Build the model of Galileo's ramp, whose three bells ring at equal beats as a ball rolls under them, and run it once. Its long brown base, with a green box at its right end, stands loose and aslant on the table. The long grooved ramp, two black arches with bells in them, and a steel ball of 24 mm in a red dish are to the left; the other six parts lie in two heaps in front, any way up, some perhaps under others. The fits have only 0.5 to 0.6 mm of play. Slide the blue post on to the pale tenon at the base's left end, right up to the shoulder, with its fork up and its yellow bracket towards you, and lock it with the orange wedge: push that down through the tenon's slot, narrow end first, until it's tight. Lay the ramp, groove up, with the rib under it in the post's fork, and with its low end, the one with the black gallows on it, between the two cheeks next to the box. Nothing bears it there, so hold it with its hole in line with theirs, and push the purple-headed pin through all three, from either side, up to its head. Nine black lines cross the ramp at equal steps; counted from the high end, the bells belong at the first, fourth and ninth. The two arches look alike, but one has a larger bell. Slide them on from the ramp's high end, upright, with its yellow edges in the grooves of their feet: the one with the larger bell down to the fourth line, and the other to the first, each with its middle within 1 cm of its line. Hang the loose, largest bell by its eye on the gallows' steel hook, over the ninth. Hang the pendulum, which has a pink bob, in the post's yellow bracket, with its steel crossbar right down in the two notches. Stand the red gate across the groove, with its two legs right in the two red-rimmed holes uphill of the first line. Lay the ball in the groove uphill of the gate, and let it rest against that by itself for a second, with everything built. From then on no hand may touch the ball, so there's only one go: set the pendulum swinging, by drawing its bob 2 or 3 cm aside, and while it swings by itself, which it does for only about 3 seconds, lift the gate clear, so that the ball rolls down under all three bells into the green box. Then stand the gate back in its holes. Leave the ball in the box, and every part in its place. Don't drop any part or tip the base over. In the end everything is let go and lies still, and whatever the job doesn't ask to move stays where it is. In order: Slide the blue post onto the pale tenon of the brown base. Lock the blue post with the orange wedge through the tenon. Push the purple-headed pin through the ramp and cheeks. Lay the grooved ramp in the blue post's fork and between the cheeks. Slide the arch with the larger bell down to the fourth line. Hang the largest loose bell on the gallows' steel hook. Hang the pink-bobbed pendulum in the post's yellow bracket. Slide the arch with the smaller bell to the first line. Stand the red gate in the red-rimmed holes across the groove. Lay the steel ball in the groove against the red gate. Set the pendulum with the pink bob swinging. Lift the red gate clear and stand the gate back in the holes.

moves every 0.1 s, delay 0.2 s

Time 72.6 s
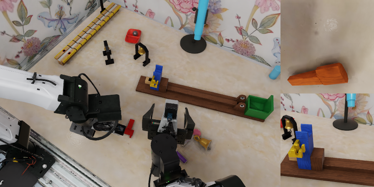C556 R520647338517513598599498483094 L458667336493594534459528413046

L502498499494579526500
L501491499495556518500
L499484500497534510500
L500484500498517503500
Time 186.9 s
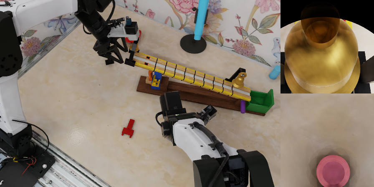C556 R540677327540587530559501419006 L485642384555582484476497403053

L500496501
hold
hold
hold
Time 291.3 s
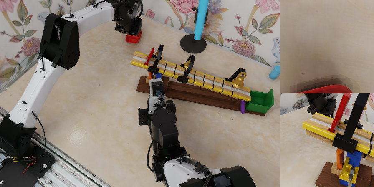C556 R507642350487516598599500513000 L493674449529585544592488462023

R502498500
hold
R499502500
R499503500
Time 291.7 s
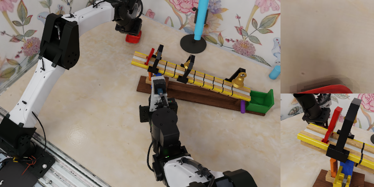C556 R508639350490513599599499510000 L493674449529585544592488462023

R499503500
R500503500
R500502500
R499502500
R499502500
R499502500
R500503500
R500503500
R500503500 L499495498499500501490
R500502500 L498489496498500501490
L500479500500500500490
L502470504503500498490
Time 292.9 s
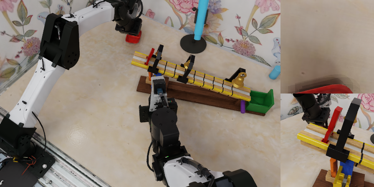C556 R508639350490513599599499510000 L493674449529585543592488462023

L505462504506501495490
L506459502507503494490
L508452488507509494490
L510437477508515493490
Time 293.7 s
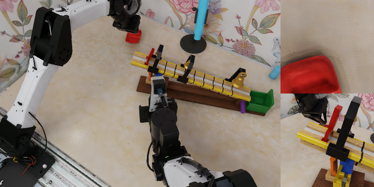C556 R508640350490514599599499510000 L493661440538584540585485449023

L509456460507525495490
L508459465506521496490
L511453465508523494490
L511452461508524494490
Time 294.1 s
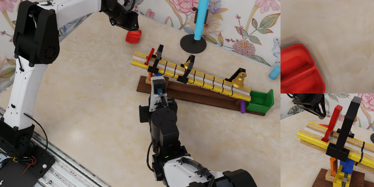C556 R508640350490514599599499510000 L494654433546581535575485436023

L509459463507521495490
L509458460507522495490
L508459456507524495490
L506465462505521495490
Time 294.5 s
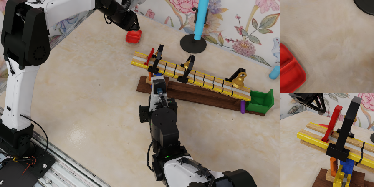C556 R508640350490514599599499510000 L495647425554579529562486423023

L506464458505523495490
L506464454505525494490
L505470459504520495490
L505467455505522495490
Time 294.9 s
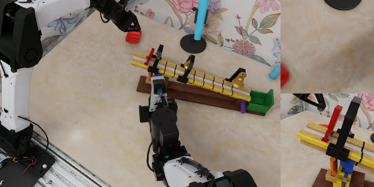C556 R508640350490514599599499510000 L496641416561577519544487411023

L506466452505525495490
L505466445505528494490
L504466441505530494490
L503467440505531494490
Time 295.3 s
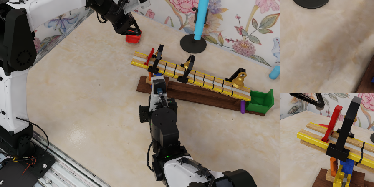C556 R508640350490514599599499510000 L497636406565575509525489404023

L503469440505531493490
L505471444507530493490
L507471449510529491490
L506482457508523492490
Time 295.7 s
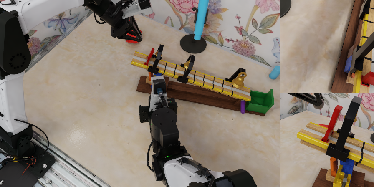C556 R508640350490514599599499510000 L499631392568573494498493400023

L504492465505517493490
L501495475502511495490
L502496483502508495490
L504494487502506494490
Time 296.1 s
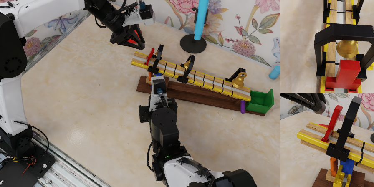C556 R508640350490514599599499510000 L500633384567573486481498402023

L504495487502505494490
L503495487501504495490
L503493487501504495490
L503491487500504495490
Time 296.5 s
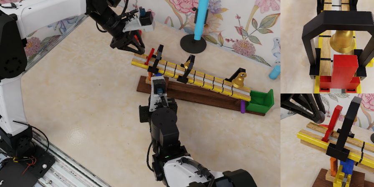C556 R508640350490514599599499510000 L500636384567573485479499402023

L502492486500504495490
L502493486500504496490
L502492485499504496490
L500492486499503497490
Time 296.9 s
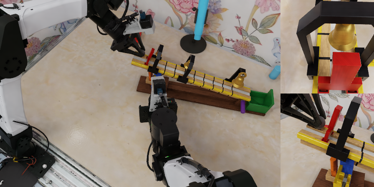C556 R508640350490514599599499510000 L501638383567572485479499402023

L500491486499503497490
L499491486499503497490
L499491486499503498490
L499491486499503498490
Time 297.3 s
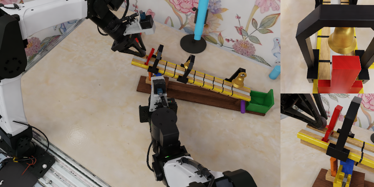C556 R508640350490514599599499510000 L501638383568571484478500402023

L499491487499502498490
L499492491
L500492495
L501494499
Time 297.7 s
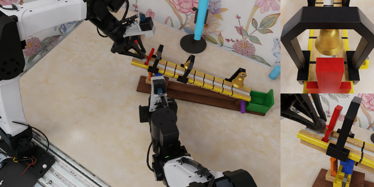C556 R508640350490514599599499510000 L501637380568571483477499403023

L501497500
hold
hold
hold
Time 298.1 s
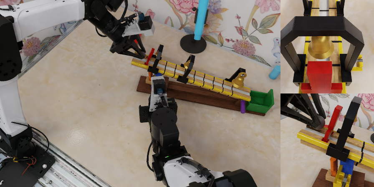C556 R508640350490514599599499510000 L501636379569570482476499403023

L501501502
L502503503
L502505503
L502507503
L502509502
L501511501
L501509501
L502506502
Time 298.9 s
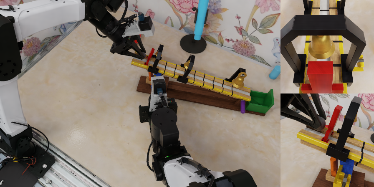C556 R508640350490514599599499510000 L501637380569570482476499403023

L502503502
L502503502
L502503502500500500517
L502503502500500500517
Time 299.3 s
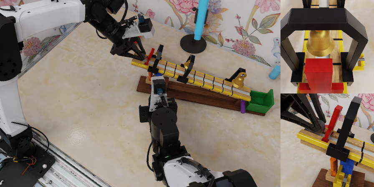C556 R508640350490514599599499510000 L501638380569570482476499403023

L501503501500500500515
L501504501
L500504501
L499505500
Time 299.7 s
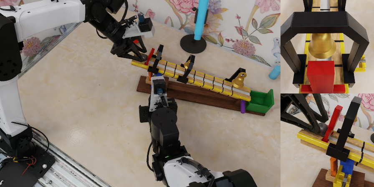C556 R508640350490514599599499510000 L501637380570569483476500403039

L499505500
L499505500
L500504500
L500504500
L500504500
L500503500
L500503501
L500503501
L500502501
L499501500
hold
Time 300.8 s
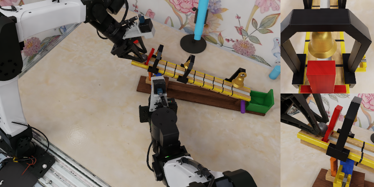C556 R508640350490514599599499510000 L502638380570569482476500403039

hold
R502510502499498500500 L500493499
R504519504498496500500 L501486499499500500500
R507533507495495499500 L504482500499500498500
R511544508493496499500 L509477502501500496500
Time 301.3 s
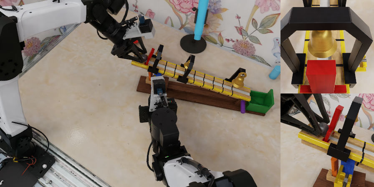C556 R507640351488514598599499512000 L501639379569570482476498403039

R511543507493497498500 L510479502501500495500
R510541506493497498500 L511485500500500494500
R510538507493497498500 L512488499499500494500
R512538508493498498500 L513490499499500493500
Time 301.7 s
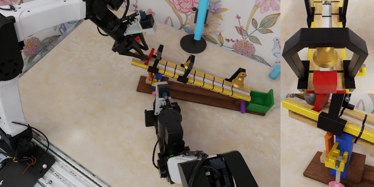C556 R511653353487523597599500514000 L503635380571569483476500403039

R509528506496498498500 L511492499500500494500
R508526507496498498500 L510496498499501495500
R508523509497498498500 L508500496498501496500
R509522511497499498500 L507501495498501496500
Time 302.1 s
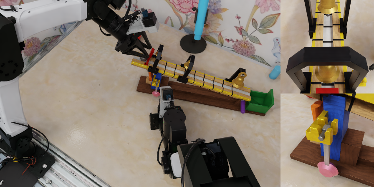C556 R515665355486530594599501514000 L506633380573566483476501403039

R508517512497499498500 L505501496498501497500
R506511512 L504499498499500497500
R504508511 L504496500500500497500
R504510508 L503496500
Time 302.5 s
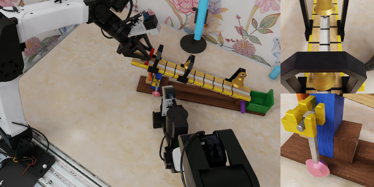C556 R517668359486532594599501515000 L507634379574565481476500403039

R504514505497500498500 L503495499
R504515505496500498500 L502495499
R505513505497500498500 L502496499
R505512506497500498500 L501497499
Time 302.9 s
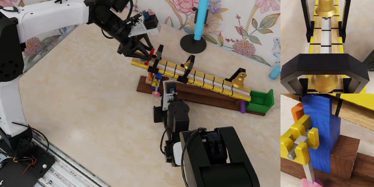C556 R517667363485530594599501515000 L507634379575564482476500403039

R505512504497500498500 L500497499
R504514501497500498500 L500498499
R503515498496500498500 L500498499
R503515497496500498500 L500498499
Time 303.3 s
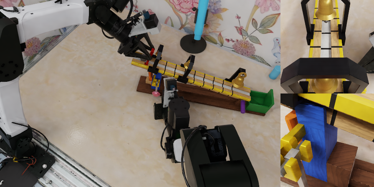C556 R518666365486529595599501515000 L508634379575563481476500403039

R503514498496500498500
R503514498496500498500
R503513498497500498500
R502509498
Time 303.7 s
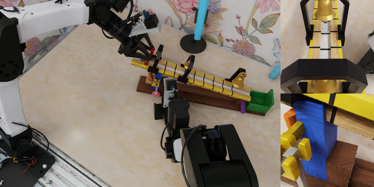C556 R518668365486530594599501515000 L508634378575563481476500403039

R501503499
hold
hold
hold
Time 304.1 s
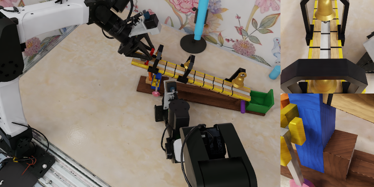C556 R519670364486532594599500515000 L508634378575563481476500403039

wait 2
R494500501500500500508 L498498501500500499495
R488501502499501500500 L497497502500500499495
R484501503 L498497503500500499495
R482500504 L498497503500500499495
R484501504 L499498502500500499495
